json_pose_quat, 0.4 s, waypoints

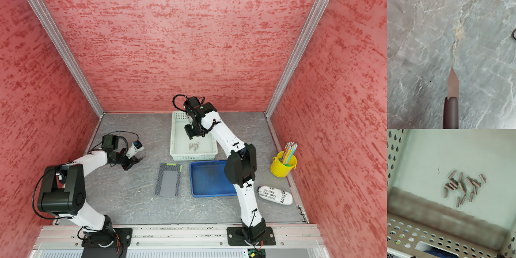R 425 -69 170, 28 12 -95, 40 -92 0, 56. L 348 239 50, 37 -45 -81, -78 -63 -1, 9. Camera -133 -58 888, 64 -1 -77, -1 -100 0
{"right": {"position": [0.425, -0.069, 0.170], "rotation": [0.031, -0.968, -0.201, -0.150], "gripper": 0.056}, "left": {"position": [0.348, 0.239, 0.050], "rotation": [0.127, 0.859, -0.412, 0.277], "gripper": 0.009}}

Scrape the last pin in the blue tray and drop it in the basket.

{"right": {"rotation": [0.032, -0.967, -0.201, -0.150]}, "left": {"position": [0.343, 0.241, 0.042], "rotation": [0.129, 0.866, -0.407, 0.262], "gripper": 0.000}}
